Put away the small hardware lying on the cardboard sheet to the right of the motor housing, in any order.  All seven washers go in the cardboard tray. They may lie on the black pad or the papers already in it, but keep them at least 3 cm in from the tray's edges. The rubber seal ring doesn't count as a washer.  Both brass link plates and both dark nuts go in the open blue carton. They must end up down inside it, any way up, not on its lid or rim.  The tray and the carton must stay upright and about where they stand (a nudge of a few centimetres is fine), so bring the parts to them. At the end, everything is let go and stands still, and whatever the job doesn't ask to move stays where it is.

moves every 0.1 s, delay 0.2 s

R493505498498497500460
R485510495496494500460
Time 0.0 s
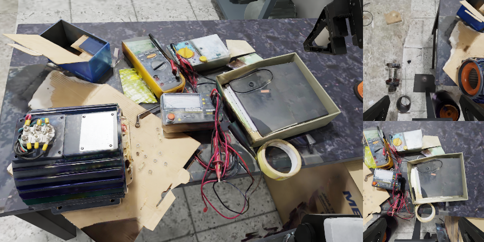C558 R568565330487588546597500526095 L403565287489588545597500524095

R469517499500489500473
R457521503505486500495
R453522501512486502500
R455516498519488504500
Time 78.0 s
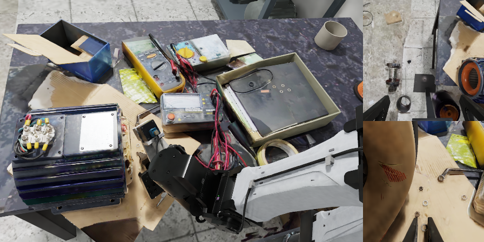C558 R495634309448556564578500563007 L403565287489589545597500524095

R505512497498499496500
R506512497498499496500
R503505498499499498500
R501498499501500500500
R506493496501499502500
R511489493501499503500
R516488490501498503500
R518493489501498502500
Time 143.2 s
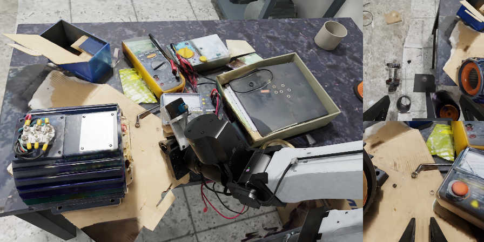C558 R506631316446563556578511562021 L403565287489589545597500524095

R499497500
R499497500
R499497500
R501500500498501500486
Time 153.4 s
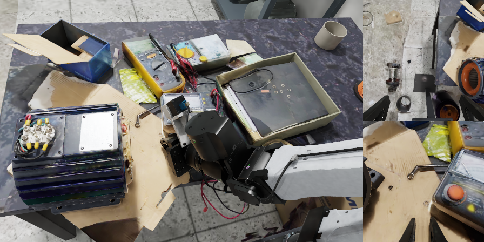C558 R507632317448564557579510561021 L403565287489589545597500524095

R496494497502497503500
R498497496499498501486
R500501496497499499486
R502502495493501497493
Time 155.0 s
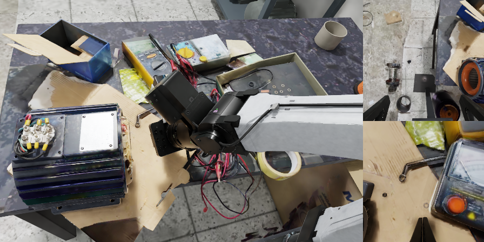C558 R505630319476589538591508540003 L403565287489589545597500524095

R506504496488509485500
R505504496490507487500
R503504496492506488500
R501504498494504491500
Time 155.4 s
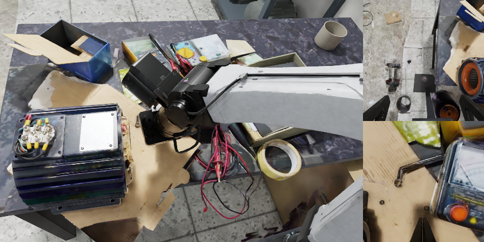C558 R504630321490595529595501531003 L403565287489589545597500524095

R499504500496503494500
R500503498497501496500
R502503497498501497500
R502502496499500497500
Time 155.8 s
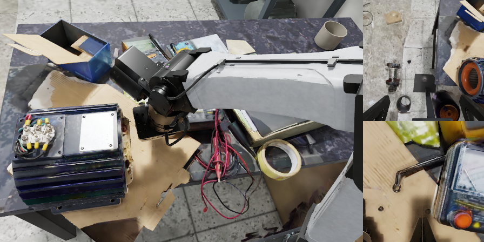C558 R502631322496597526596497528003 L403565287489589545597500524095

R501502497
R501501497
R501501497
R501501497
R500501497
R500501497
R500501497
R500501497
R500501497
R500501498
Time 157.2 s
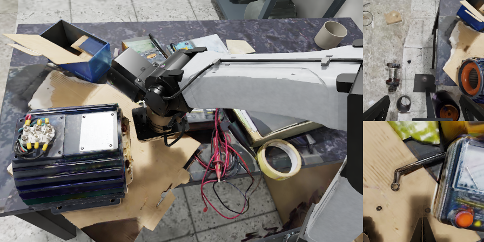C558 R503631321498597525596495528003 L403565287489589545597500524095

R492499501502498503518
R484497502504495507518
R480495503507492513511
R479493503510489517500
R484491500512487519500
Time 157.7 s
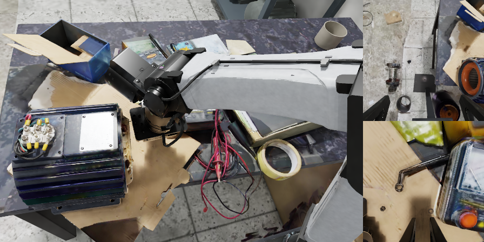C558 R500631322494596527595498530020 L403565287489589545597500524095

R482484501514485522500
R480480501516484523500
R479480502517484523500
R480481502517484522500
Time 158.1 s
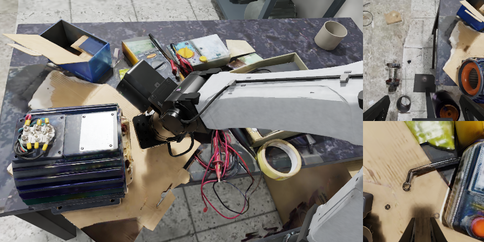C558 R500632321479591535592506539021 L403565287489589545597500524095

R480481501517483522500
R479479501518483522500
R480478502519484521500
R480476503520484521500
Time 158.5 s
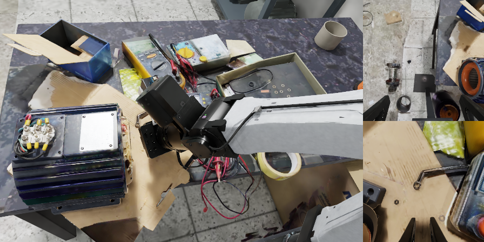C558 R499632319461582542584513552021 L403565287489589545597500524095

R481475503520485520500
R481474502521485519500
R482473502521485519500
R483474501521486518500
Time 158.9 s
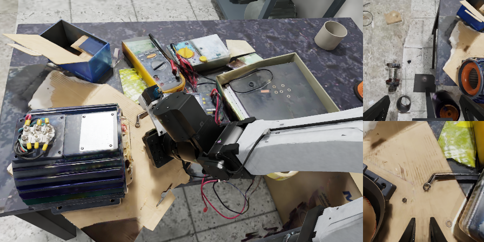C558 R497632318447571547576514564021 L403565287489589545597500524095

R484476501521486517500
R485482499519487514500
R488487498517488511500
R491490497514489509500
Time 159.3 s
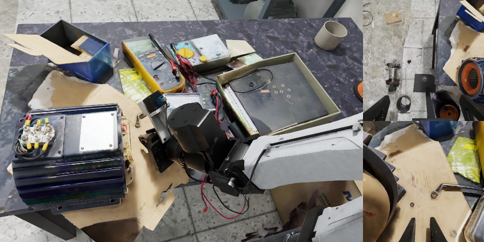C558 R494631318436557551567511573021 L403565287489589545597500524095

R492491497511491508500
R491494497508492506500
R489496496505493504500
R491495497504494504500
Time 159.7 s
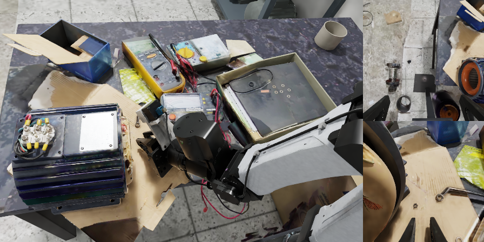C558 R493633317431552551562507578021 L403565287489589545597500524095

R492491497504495505500
R492488498504496505500
R492487498504496506500
R493488498504496505500
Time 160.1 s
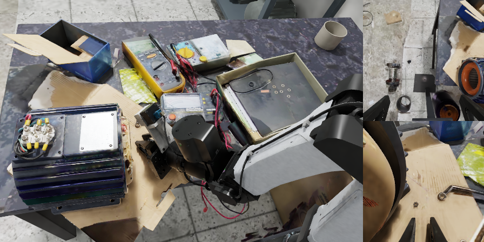C558 R493634317431552550561506579021 L403565287489589545597500524095

R493488499504496505500
R494489498503496505500
R494489498503496505500
R494489498503496505500
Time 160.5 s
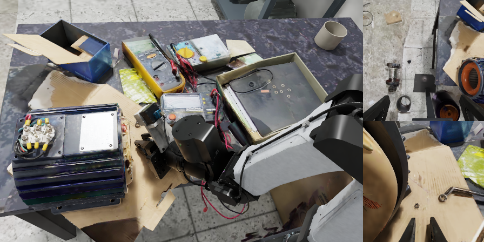C558 R492634317430552550561506579021 L403565287489589545597500524095

R494489498503496505500
R494489498503496504500
R495491499503497504500
R496492499503498503500
R496492499503498503500
R497493499502498503500
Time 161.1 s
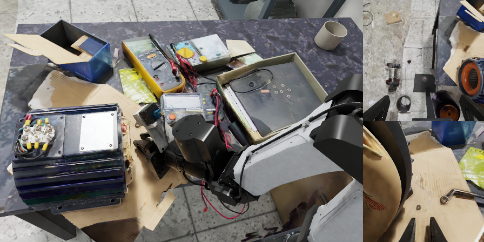C558 R492633317429550549560506580021 L403565287489589545597500524095

R497493499502498503500
R497493499502498503500
R497493499502498503500
R497493499502498503500
R498494499502498502500
R499496499
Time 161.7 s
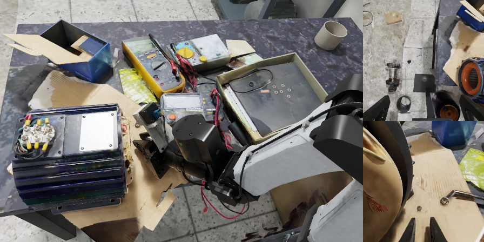C558 R491633317429550549560506580021 L403565287489589545597500524095

R500498499
R501498499
hold
hold
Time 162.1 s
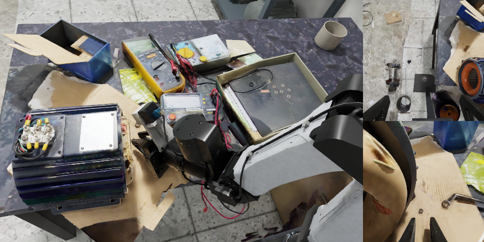C558 R491632317427548549558506581021 L403565287489589545597500524095

R495500502
R488500504501499501500
R486503506
R485504507500499500500
R488504505
R490504505
R493507503499499499500
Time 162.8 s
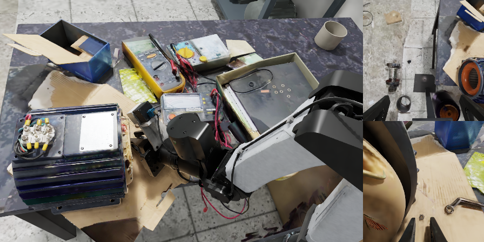C558 R488633318427548549558506581021 L403565287489589545597500524095

R494508502499499499500
R497510500498499498500
R500515498497499496500
R500514497496499495486
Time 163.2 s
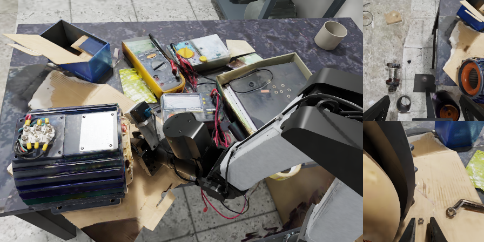C558 R487635319428549549558505581021 L403565287489589545597500524095

R501514496496499495486
R502514496496499495493
R503514496496499495500
R503514496496499495500
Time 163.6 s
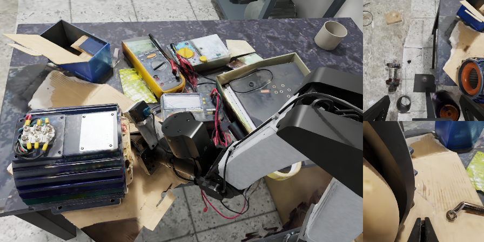C558 R486635319427549549558505581007 L403565287489589545597500524095

R503514496496499495500
R500506497498499498500
R497497499500499500500
R501492496
R506488493500499502500
R510485490
R512484489501499503500
R508488493
R504492496
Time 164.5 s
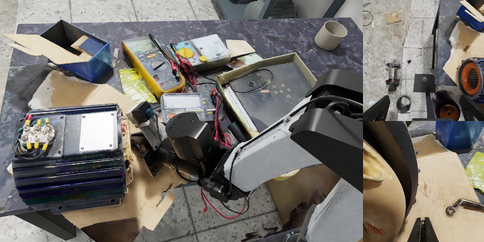C558 R489633317427548548557506582007 L403565287489589545597500524095

R502494498
R502495499
R502495499
R501494499
R501494499
R502494499
R501494499
R502494499
R501494499
R501494499
R501494499
R501494499
R501494499
R501494500
R501496500
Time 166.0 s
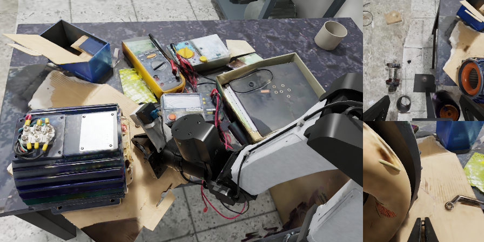C558 R490632316426548548557506582007 L403565287489589545597500524095

R501498500
hold
hold
hold
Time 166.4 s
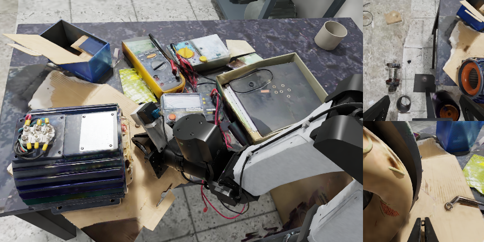C558 R490631316426547548557506582007 L403565287489589545597500524095

hold
R505492501501502501500
R509486501502502503500
R521478505503504503500
R531474510503506502500
R528465528503509501500
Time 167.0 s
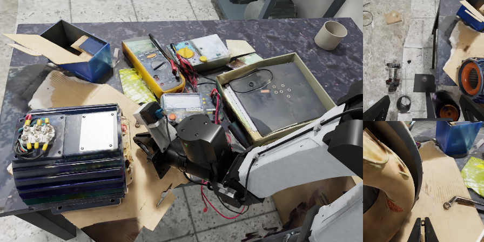C558 R492627315424544549557506582007 L403565287489589545597500524095

R521458544504510500500
R502465550501507495500
R485472551498503492500
R472485545494498488500
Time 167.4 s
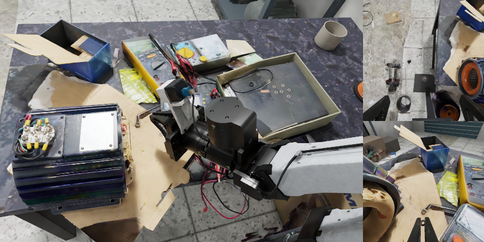C558 R499611327429537560566504575007 L403565287489589545597500524095

R468500540491496485500
R467512535489494483500
R466516532488493483500
R465514531488492484500
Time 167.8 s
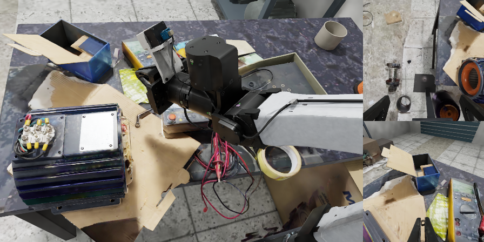C558 R487602342431543558565501576007 L403565287489589545597500524095

R464513531489492485500
R464513531489492486500
R464514532489492486500
R461514534491492488500
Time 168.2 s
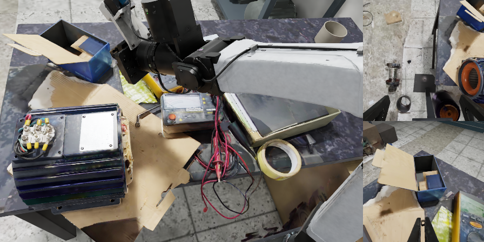C558 R473600353432553550559500581007 L403565287489589545597500524095

R459513536493493490500
R459519537495494493500
R459524537497494495500
R463539532498495496500
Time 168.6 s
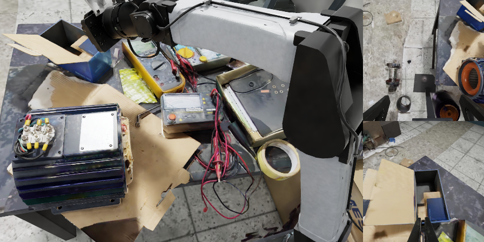C558 R457597367432558545554499584007 L403565287489589545597500524095

R467550529498496497500
R480561518496498495500
R489564511494498494500
R497554504494499494500
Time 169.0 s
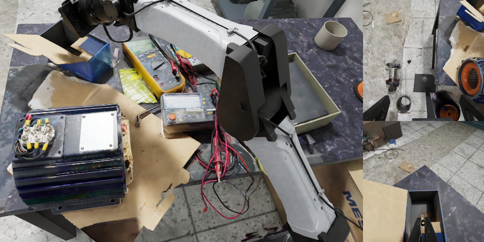C558 R445606378430557543551497586007 L403565287489589545597500524095

R499539504496499496500
R500523503
R500514504
R500511504
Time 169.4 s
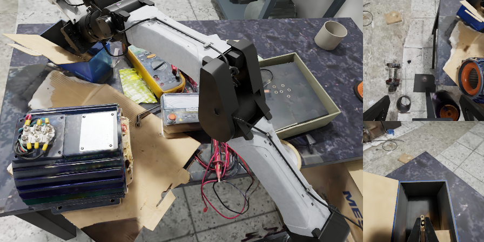C558 R444618378433563540551499586007 L403565287489589545597500524095

R500513503
R501515503499499499514
R501516502498499499514
R501516502498499499510
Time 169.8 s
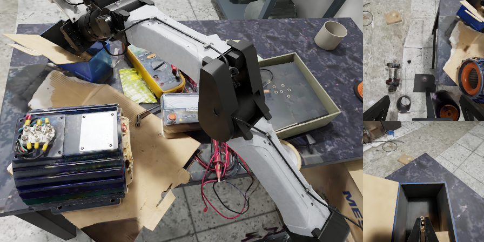C558 R444617378433562541551499586011 L403565287489589545597500524095

R501516502
R501516503
R501516503
R501516503
